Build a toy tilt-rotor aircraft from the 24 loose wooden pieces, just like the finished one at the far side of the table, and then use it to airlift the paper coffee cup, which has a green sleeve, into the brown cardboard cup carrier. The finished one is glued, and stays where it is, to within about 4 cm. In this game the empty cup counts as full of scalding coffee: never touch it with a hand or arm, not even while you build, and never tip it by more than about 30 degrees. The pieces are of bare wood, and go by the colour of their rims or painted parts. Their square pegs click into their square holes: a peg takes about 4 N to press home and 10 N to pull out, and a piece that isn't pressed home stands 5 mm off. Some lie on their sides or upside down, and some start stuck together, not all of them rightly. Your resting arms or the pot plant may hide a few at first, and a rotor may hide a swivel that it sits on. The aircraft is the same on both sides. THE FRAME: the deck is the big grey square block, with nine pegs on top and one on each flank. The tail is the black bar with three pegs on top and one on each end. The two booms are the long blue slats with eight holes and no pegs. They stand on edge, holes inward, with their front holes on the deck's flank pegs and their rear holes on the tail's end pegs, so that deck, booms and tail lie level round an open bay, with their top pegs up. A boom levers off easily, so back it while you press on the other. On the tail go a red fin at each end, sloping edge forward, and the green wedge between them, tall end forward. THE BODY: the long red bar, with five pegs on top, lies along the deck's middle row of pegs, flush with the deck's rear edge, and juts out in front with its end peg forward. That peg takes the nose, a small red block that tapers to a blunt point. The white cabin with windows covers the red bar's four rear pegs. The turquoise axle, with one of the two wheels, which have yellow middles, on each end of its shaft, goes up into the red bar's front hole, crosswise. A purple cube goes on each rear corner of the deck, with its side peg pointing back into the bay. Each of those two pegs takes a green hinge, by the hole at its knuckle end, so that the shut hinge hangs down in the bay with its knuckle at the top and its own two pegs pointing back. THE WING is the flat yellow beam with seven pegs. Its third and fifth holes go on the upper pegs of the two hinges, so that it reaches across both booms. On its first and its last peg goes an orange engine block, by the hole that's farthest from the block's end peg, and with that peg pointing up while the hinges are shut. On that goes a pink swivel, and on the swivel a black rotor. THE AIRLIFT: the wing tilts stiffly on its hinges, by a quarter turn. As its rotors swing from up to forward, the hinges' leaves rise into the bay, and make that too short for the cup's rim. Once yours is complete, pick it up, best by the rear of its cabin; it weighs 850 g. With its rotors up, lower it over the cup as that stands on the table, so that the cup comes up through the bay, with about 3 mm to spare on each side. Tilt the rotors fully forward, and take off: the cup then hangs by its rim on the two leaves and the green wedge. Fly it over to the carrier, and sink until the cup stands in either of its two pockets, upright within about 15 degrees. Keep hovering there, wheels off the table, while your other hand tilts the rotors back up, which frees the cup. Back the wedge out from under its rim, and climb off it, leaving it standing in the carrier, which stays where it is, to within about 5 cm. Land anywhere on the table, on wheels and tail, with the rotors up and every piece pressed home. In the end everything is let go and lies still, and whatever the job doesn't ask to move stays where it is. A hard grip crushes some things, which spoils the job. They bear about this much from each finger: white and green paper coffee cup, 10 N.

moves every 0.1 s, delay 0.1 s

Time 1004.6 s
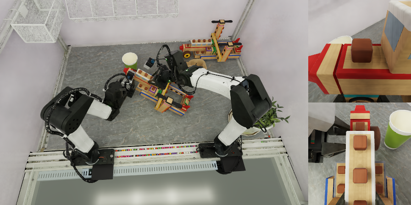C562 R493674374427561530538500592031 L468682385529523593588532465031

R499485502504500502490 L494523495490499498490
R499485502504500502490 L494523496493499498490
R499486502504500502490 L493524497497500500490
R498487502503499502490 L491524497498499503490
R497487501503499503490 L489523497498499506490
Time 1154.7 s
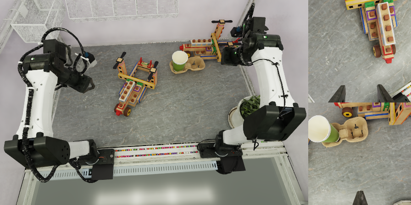C562 R577648380486585551599515502000 L430651351523591534584499446040

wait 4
R500500500500500500540
R500500500500500500540
R500500500500500500535
R500500500500500500511
R500500500500500500505
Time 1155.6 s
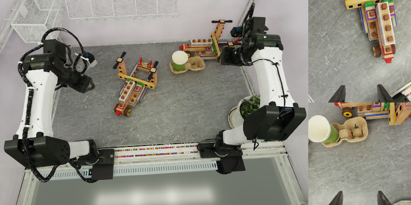C562 R577648380486585551599515502049 L430651351523591534584499446040

hold
hold
hold
hold
hold
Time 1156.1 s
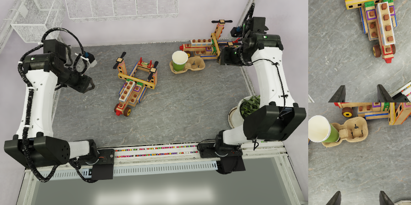C562 R577648380486585551599515502049 L430651351523591534584499446040

hold
hold
hold
hold
hold
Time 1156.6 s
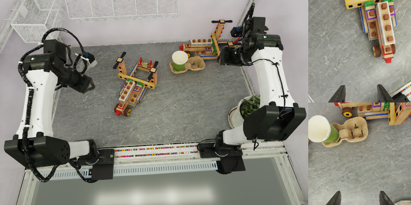C562 R577648380486585551599515502049 L430651351523591534584498446040

hold
hold
hold
hold
hold
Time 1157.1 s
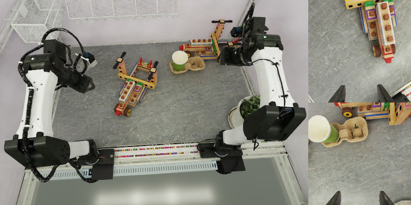C562 R577648380486585551599515502049 L430651351523591534584498446040

done
